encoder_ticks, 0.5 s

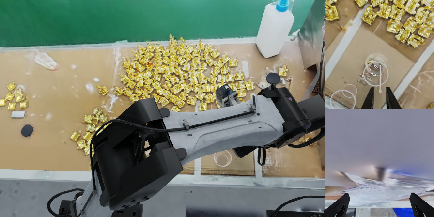R joints -97 94 82 -85 -57 -102, 111 -535 233, 84 -3 -54, 0 -100 5, 95. L joints -66 122 94 -65 -19 -100, 211 -86 52, 28 18 -94, 55 -84 0, 19. Camera 1 3 696, 39 14 -91, 5 -99 -13
948,3120,2983,1077,1404,884,95,1296,3437,3117,1310,1831,908,19

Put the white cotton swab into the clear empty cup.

948,3120,2983,1077,1404,884,95,1295,3442,3108,1326,1828,908,19
